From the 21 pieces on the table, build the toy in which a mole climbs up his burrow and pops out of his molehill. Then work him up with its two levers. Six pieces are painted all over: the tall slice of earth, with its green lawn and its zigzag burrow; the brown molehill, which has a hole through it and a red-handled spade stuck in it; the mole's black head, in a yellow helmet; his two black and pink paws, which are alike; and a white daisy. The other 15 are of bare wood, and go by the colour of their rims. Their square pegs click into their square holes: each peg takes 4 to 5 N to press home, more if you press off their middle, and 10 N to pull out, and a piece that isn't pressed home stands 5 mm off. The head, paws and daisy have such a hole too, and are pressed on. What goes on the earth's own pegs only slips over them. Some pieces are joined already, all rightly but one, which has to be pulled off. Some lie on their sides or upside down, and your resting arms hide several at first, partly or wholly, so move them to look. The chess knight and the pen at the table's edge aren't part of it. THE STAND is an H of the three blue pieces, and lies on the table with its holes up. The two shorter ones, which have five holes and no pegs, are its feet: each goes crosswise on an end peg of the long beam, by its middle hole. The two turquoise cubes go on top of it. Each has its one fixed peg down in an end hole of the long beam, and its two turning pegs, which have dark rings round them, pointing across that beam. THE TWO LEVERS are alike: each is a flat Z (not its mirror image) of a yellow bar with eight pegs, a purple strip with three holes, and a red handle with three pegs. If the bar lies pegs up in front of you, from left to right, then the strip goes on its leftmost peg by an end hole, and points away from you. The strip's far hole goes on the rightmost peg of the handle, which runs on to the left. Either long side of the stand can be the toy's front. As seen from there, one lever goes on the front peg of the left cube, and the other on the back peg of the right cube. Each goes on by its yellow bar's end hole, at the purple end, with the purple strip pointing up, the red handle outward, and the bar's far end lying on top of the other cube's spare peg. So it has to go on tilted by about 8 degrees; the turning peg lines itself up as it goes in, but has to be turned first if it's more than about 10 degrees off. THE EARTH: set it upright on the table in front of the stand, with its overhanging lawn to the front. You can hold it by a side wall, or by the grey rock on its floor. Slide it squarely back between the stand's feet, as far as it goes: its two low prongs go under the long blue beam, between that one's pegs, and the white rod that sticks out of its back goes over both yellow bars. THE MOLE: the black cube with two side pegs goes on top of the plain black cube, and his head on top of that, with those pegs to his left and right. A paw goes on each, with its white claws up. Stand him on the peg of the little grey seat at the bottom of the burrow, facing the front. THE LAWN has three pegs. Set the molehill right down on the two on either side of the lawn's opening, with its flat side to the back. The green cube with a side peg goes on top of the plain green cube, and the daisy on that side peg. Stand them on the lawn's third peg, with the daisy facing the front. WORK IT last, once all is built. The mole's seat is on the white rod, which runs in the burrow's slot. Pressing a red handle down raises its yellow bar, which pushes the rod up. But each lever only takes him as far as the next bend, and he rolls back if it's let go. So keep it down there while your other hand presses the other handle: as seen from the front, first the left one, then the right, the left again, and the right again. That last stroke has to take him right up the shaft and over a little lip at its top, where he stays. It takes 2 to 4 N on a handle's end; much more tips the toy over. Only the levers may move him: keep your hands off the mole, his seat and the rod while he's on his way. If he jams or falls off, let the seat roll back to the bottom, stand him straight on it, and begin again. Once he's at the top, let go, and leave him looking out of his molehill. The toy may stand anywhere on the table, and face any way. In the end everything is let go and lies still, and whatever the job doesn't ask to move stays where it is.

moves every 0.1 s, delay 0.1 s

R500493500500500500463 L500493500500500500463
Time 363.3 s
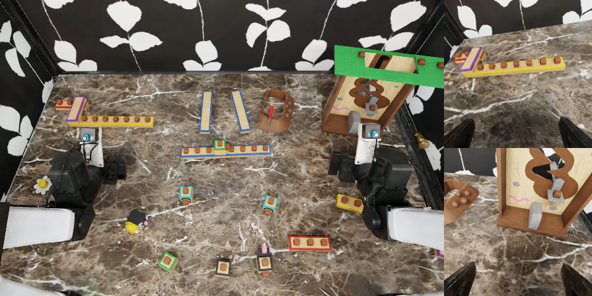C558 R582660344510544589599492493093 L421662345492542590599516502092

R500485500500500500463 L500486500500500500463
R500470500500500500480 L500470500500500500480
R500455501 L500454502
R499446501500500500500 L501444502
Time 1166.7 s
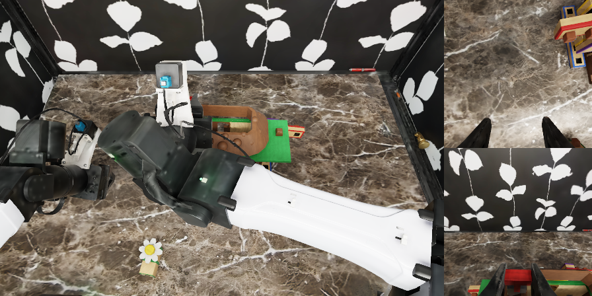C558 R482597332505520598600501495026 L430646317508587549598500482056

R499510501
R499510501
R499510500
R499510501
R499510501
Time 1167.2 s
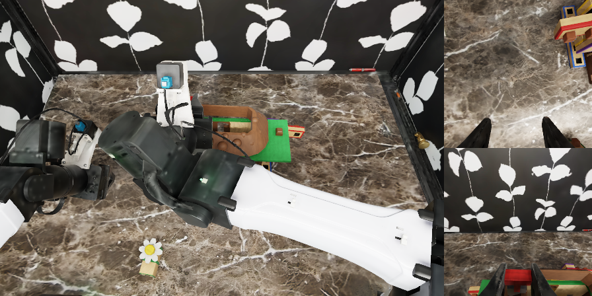C558 R483597332505519598600502494026 L430646317508587549598500482056

R499510501
R498510501
R498510500
R498510500499499497490
R498510500499499497490
R498510501
R499505501499500497490
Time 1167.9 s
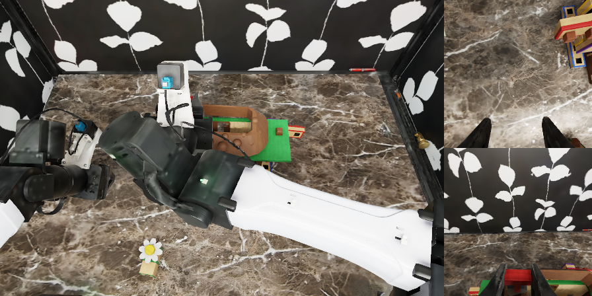C558 R483597332506519598600502494026 L430646317508587549598500482056

R499500502499500497490
R499501503499500497490
R499502505499500497490
R498504505499500497490
R497506504499500497490
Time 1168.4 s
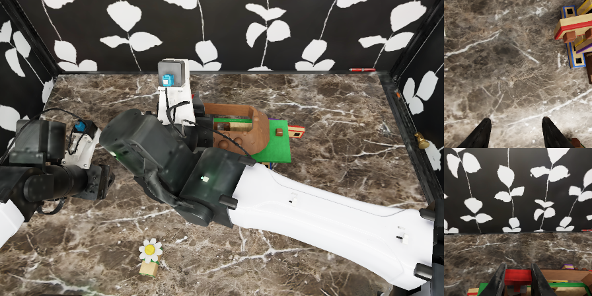C558 R483596332506519598600502493026 L430646317508587549598500482056

R496506503
R497507503
R496508502
R496509502
R496510501
R496512501
R496512501
R496512501
R496512501
R496512501
R496511501
R496511501
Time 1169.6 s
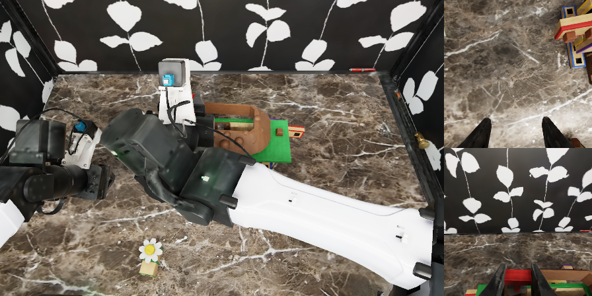C558 R484596332507519598600501493026 L430646317508587549598500482056

R496510501
R496511501
R496511501498499498490
R496511501498499498490
R496510501498499498490
R496511501498499498490
R496511501498499498490
R496511501498499498490
R495507499498498498490
R495504497498497499490
R495501496498497499490
R495498497498497499490
R496497497498498499490
R497496498498498499490
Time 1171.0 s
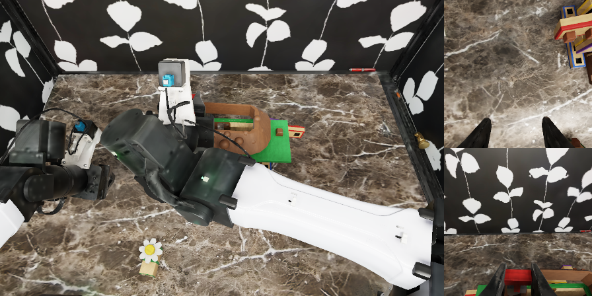C558 R484596332507518598600501493026 L430646317508587549598500482056

R497497498
R496496499
R496496499
R496496499
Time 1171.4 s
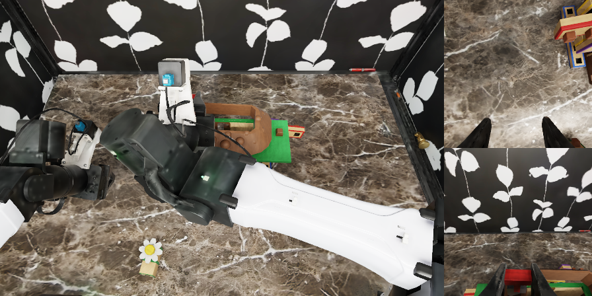C558 R484596332507519598600500493026 L430646317508587549598500482056

R496496499
R496496499
R496496499
R496497499
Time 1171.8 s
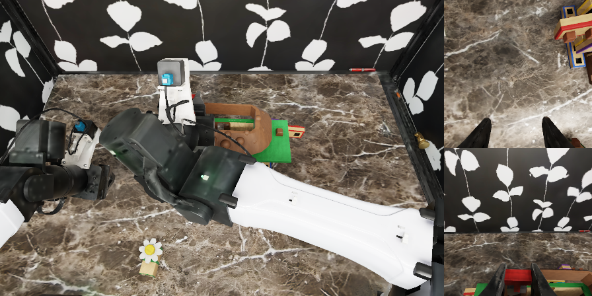C558 R484596332507520598600499493026 L430646317508587549598500482056

R497497499
R498498499
R498498499
R498497499
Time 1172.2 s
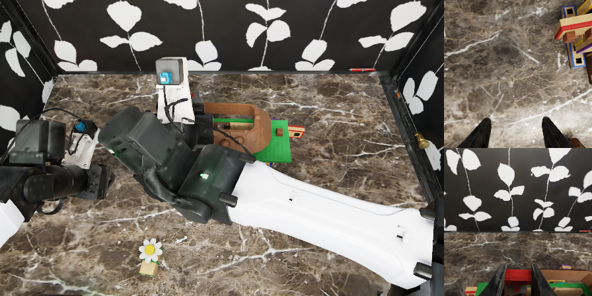C558 R483596332506520598600499494026 L430646317508587549598500482056

R498497499
R498497499
R498497499
R498497499
R499498499
R499498499
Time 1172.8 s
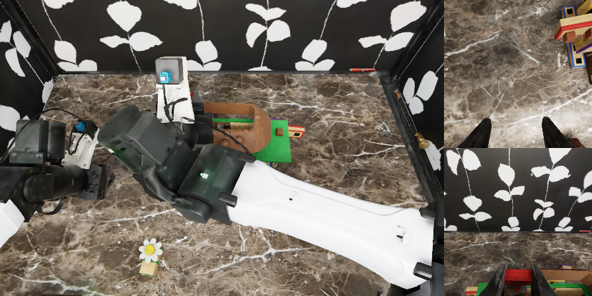C558 R483596332506520598600499494026 L430646317508587549598500482056

R499498499
R498499498
R497500497500498500490
R496500496
R496501496
R496502496
R497503497
R498504498
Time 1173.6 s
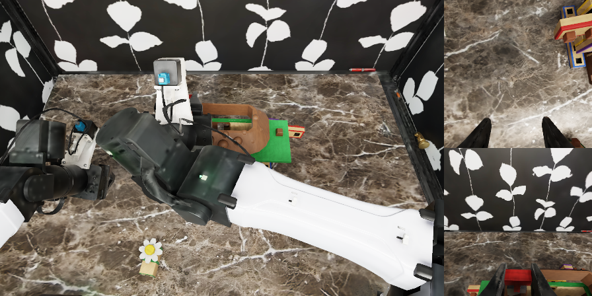C558 R482596332505520598600499495026 L430646317508587549598500482056

R498505498
R499507499
R499508499
R499510500
R500509500
R501510500
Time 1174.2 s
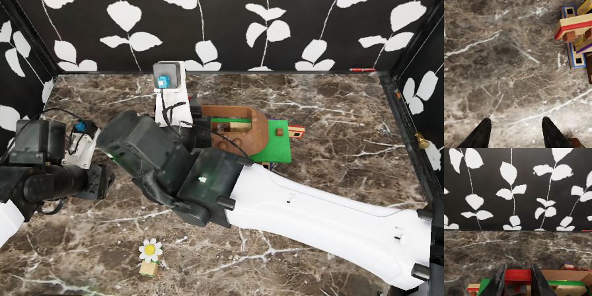C558 R482597331505521598600499495026 L430646317508587549598500482056

R502511500
R502510500
R501510500
R500510500
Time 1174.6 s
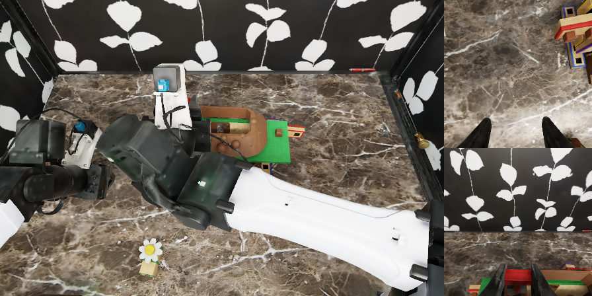C558 R482597331505519598600500495026 L430646317508587549598500482056

R500510500
R500509500
R501508501
R501508500
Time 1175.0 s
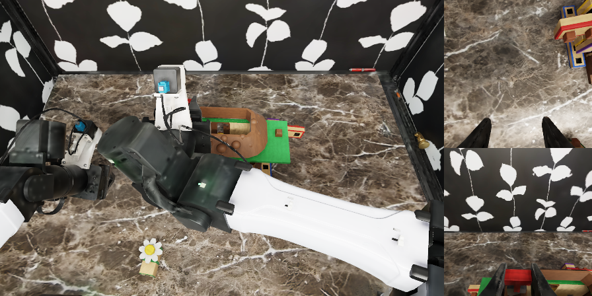C558 R482598331505519598600500495026 L430646317508587549598500482056

R501508501
R501508501
R501508501
R501508500
R501508501
R501506501
R501504501
R501504501
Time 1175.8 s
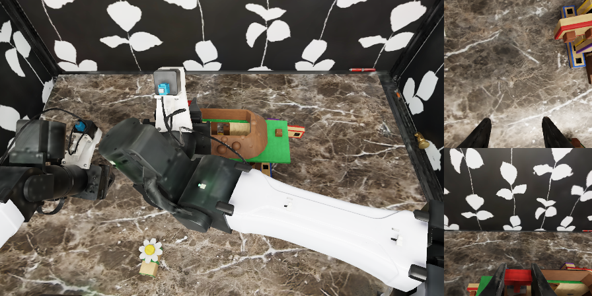C558 R482599331505519598600499495027 L430646317508587549598500482056

R501504500
R501504501
R501504501
R501504501
R501504501
R501504501
R501504500
R501504500
R500504500
R500504501
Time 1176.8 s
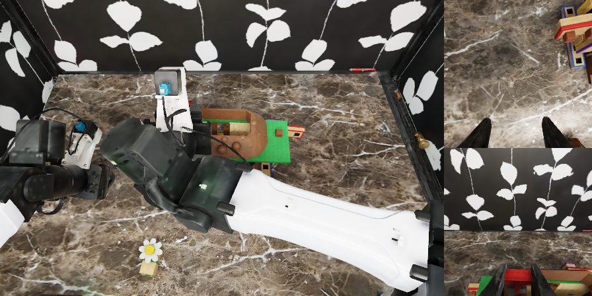C558 R482599331504519598600500495027 L430646317508587549598500482056

R500501500499501499525
R500499500499501499525
R501498500499501499522
R501495500
R500493501
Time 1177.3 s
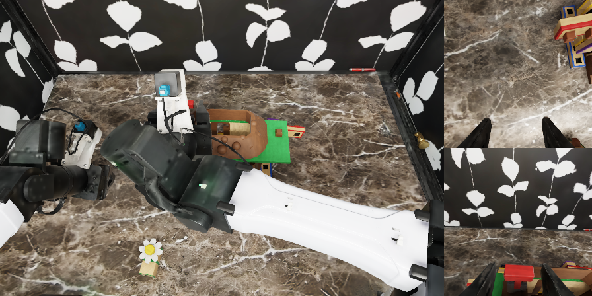C558 R482601331503522598600498497050 L430646317508587549598500482056

R500491501502502502500
R500489492502502502500
R499487483502502502500
R499484470502502502500
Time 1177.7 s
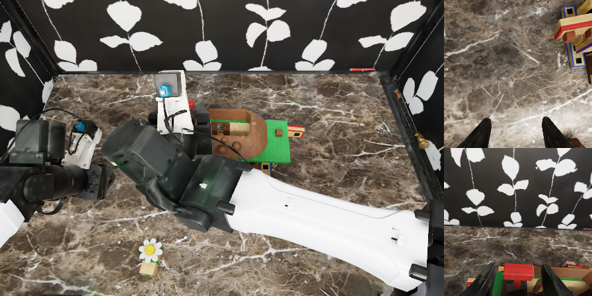C558 R482601330503522597600498497050 L430646317508587549598500482056

R499480459503502502500
R502475462504503503500
R506473461504499503500
R509472460504495503500
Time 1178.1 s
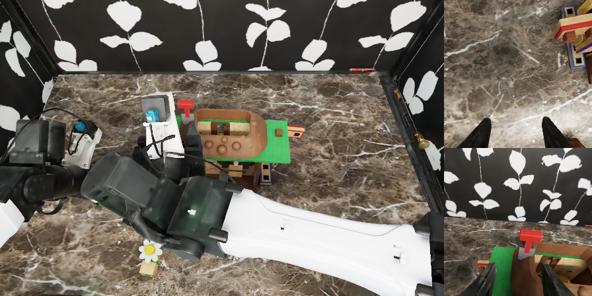C558 R478603320500525597600496501050 L430646317508587549598500482056

R511471462504493503500
R507475460503487502500
R503482462502483502500
R497493464500478501500
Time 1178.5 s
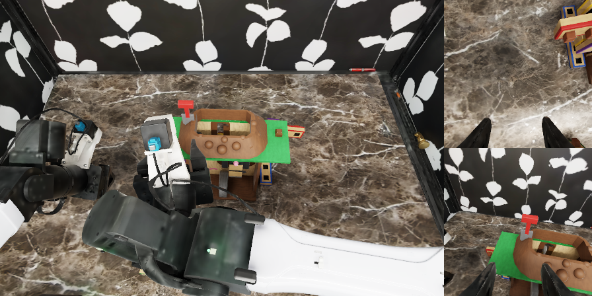C558 R480601308489525596599495513050 L430646317508587549598500482056

R492497466500476502500
R488502471500474503500
R485506474499473504500
R483509477499472505500
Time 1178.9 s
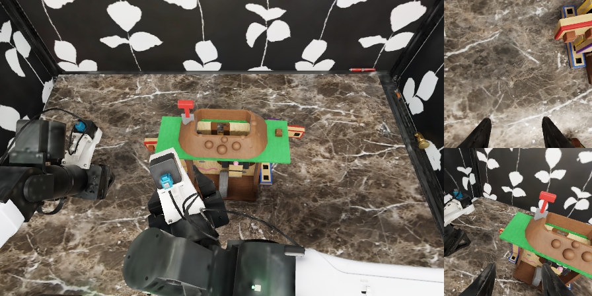C558 R480608298468530590593492536050 L430646317508587549598500482056

R480510478499472506500
R480513481500471506500
R479513483500471507500
R479513487500472508500
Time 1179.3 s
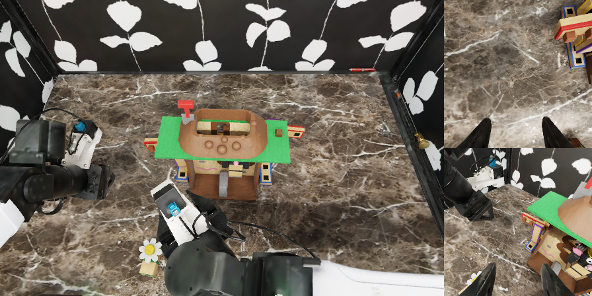C558 R477622291446537575579491561050 L430646317508587549598500482056

R478511487500471508500
R480496489501478510500
R479497488501478510500
R477502487501476509500
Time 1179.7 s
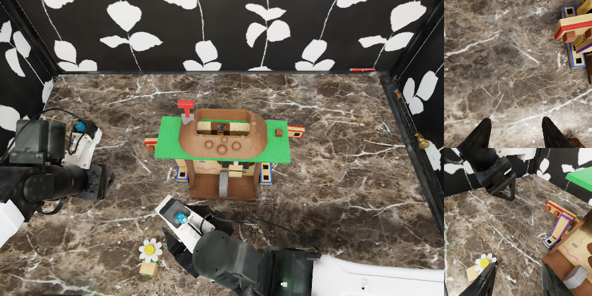C558 R475634289430541558562495578050 L430646317508587549598500482056

R482501491502481507500
R482510489502479505500
R480510486502477506500
R483505490502482506500
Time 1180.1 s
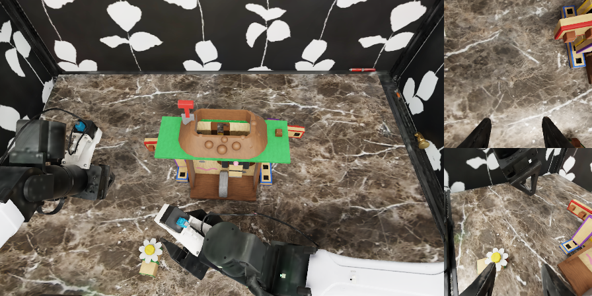C558 R472641286420542543546498589050 L430646317508587549598500482056

R483505489502482506500
R483500487502482507500
R484499489502483507500
R484501491503486506500
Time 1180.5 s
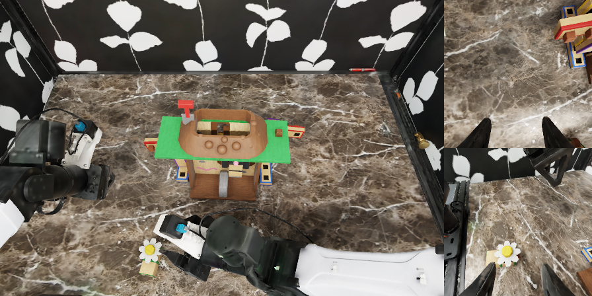C558 R470649283414544527531502595050 L430646317508587549598500482056

R484498494504490506500
R484496496504493506500
R486494499504495506500
R487492501504496506500
